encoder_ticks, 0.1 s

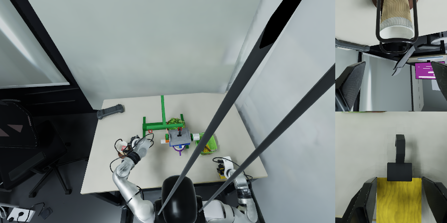R joints 4 -60 -21 -13 54 68 12, 237 -310 35, 54 7 -84, 12 -99 -1, 53. L joints -101 58 -100 13 31 18 -84, 375 268 163, 34 68 -65, -89 45 0, 82. Camera -59 41 1023, 62 -3 -78, -6 -100 -1
2096,1361,1813,1900,2663,2818,2186,53,901,2703,906,2190,2404,2256,1097,82

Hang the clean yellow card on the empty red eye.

2047,1404,1818,1817,2720,2899,2090,12,901,2703,906,2190,2404,2256,1097,82
